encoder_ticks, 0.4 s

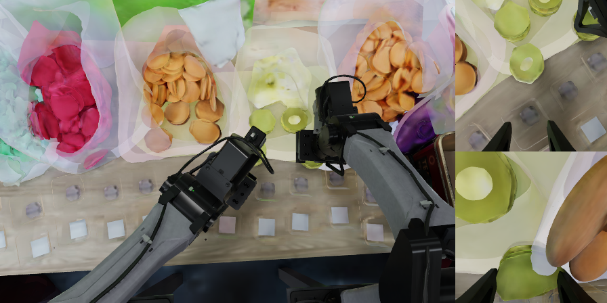R joints 3 102 65 -45 2 8, 340 -214 31, 14 -1 -99, -10 -99 0, 63. L joints -44 92 64 -35 -1 -4, 284 -27 96, 35 -28 -89, -63 -78 0, 40. Camera 149 -6 761, 27 -1 -96, -5 -100 -1
2079,3203,2787,1540,2071,2141,63,1551,3094,2777,1650,2032,2001,40

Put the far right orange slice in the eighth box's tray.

2079,3203,2787,1540,2071,2141,63,1661,3184,2848,1642,2066,2066,35
